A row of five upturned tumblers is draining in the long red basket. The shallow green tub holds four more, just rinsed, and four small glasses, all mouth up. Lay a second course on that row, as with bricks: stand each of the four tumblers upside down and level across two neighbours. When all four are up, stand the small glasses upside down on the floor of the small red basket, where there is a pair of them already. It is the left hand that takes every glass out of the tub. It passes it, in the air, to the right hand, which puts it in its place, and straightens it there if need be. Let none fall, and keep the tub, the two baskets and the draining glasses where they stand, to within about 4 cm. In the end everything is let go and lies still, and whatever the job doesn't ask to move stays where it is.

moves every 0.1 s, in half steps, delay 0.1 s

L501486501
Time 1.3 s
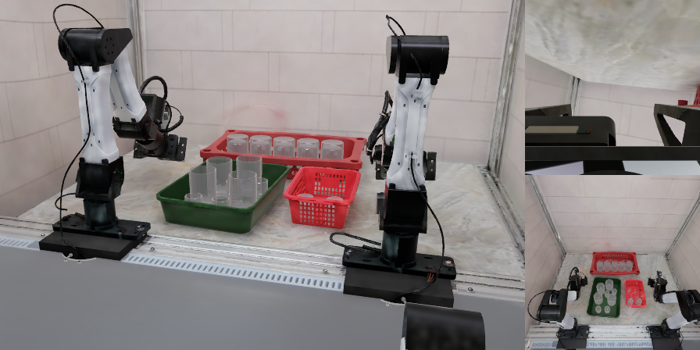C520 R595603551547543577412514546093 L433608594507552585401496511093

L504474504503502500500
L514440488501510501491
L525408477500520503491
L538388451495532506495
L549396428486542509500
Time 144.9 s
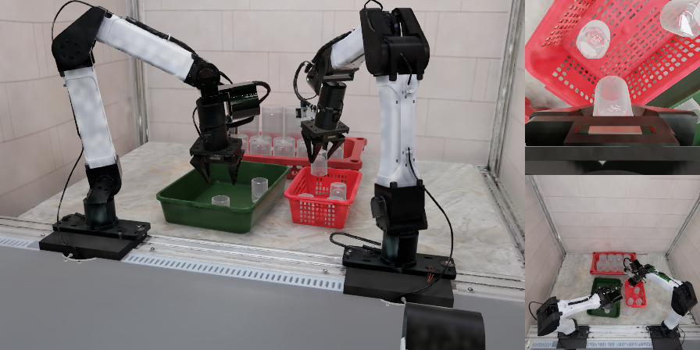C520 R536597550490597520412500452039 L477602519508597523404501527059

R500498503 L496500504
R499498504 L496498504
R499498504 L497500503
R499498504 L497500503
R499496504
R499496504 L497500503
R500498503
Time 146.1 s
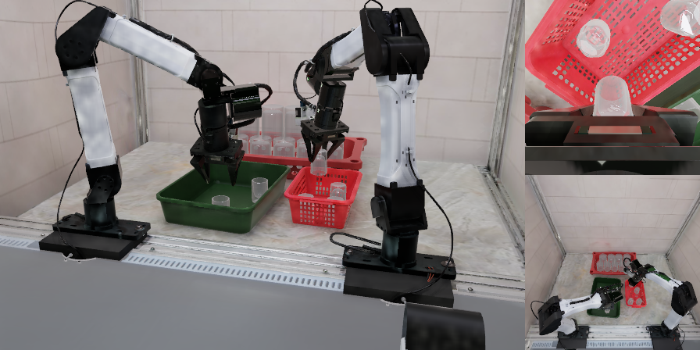C520 R536596550490597520413501451039 L476603520505597524403499526059

R501502499 L497504492
R504506498 L495506485
R504522498499498501490 L493518469
R507538498 L490528458501500499500
R508562497 L488548469501500501500
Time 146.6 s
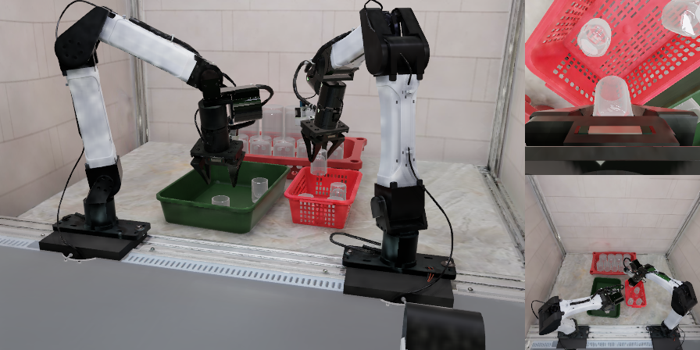C520 R536597550490597520413501450039 L477603517506597525404499527059

R507578496 L490558488
R503582497 L499558507
R500578503 L502560516
R502566507 L506554517
R500558508504500504490 L506548517500500497500
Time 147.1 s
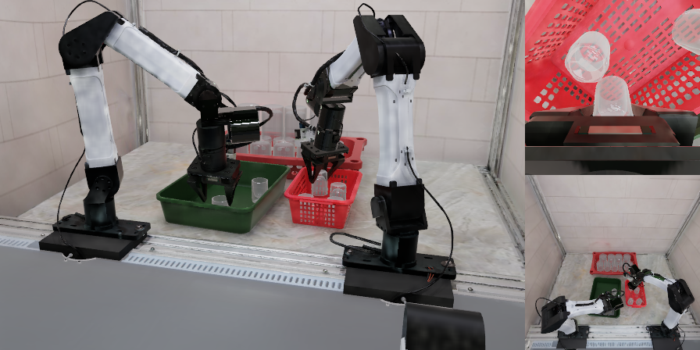C520 R536611549491598517414501449039 L475613515503597525404497526059

R500540508504502504490 L506534511
R500526506 L503524508
R502514504 L503512503
R501510499 L500508500499502499500
R503508497499502501490 L499506499499502499500
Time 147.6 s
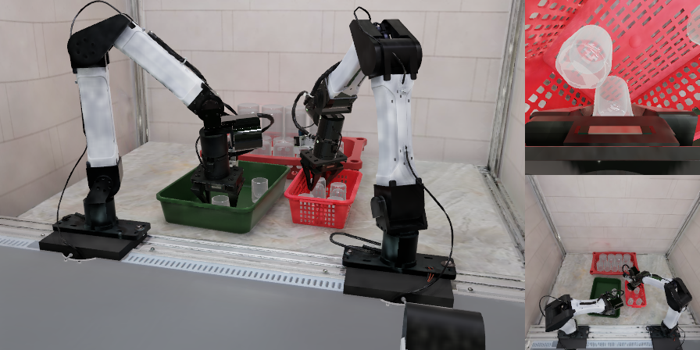C520 R536615550490597520414501449039 L477617516505597525403498525059

R503506497 L500504497
R503506497500504503514 L500504497497502497472
R504506498500504503511 L499504499497502497473
R506506497499504501507 L500504497497502497486
R504506496 L500504497497502497492
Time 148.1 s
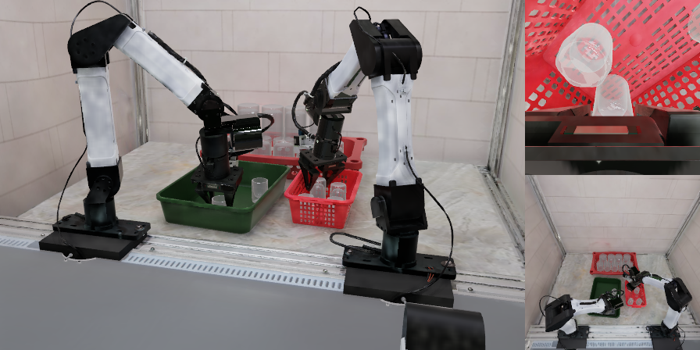C520 R536615551490597521414502449050 L477617517505597525403498525040

R504508493 L500504497497502497492
R505506494 L500504497497502497492
R505508494 L497504497
R507496496499504501500 L504490498498502496490
R507484496 L508478500501502493490
R510452490501502501500 L507448501501502493490
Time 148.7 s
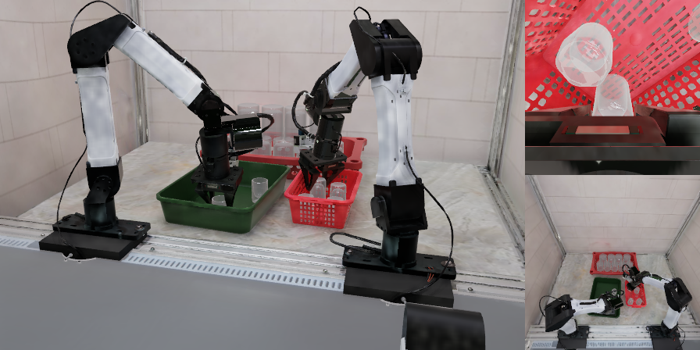C520 R536615551490597521414502449050 L477617517505597525403498526040

R512418487 L509418503500504492490
R511386486 L513384510505506483490
R511370486503502503500 L509366517509510479490
R508394480496506510500 L505390518512514473490
R506426473488510516500 L503416520515518470490
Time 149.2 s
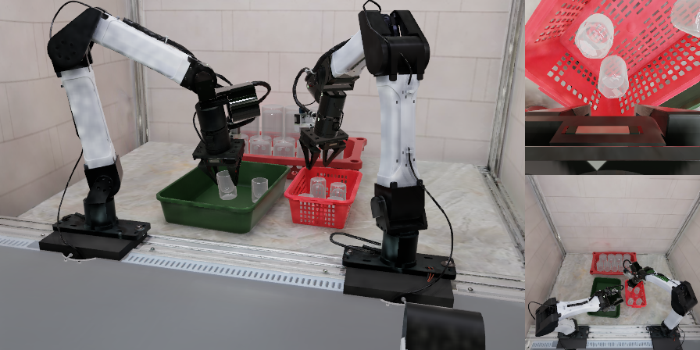C520 R535599552488596524414502449050 L480600518518595527405509528040

R499452466480516527500 L509440520515522464490
R491458466478520537500 L520450519516524460490
R481452471479522546500 L532448522517526453490
R475446474479524552500 L546440521518528449490
R470438477479524554521 L550434523520528444490
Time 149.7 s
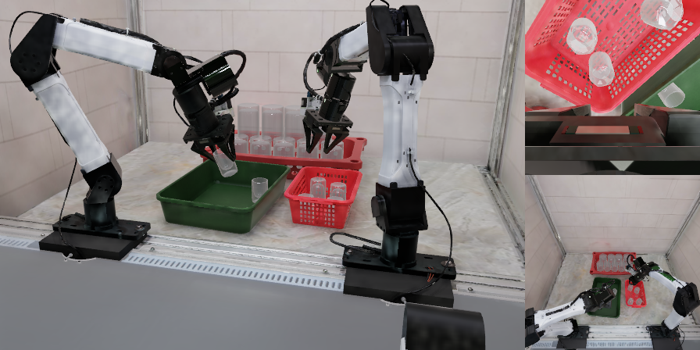C520 R535590549475595517411484456050 L480589523540586532412526539040

R467436477479524557521 L553428523522530441490
R467434477479524557511 L554422521524530440490
R467434477479524560500 L556416520525532438490
R468434475479524560500 L559410520527532437490
R467434474479524560500 L557406518528534436490
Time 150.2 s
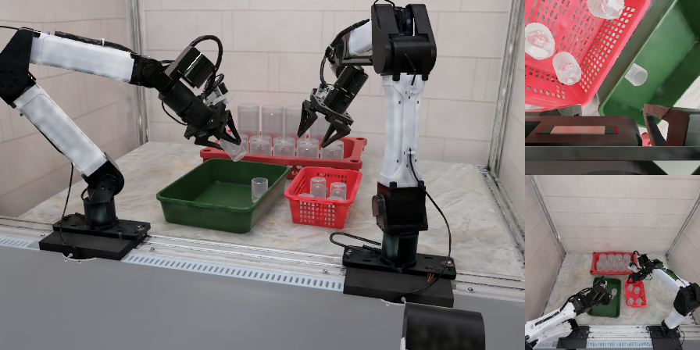C520 R530583547449586511416454472070 L485582528566568533428544553040

R467434474479524560500 L554404515529534434490
R467438474476522560500 L553398514532536434490
R468438478476522560500 L551396513532536434490
R470436482478522561500 L550396511533536433490
R471434481479522560500 L547394509532536431490
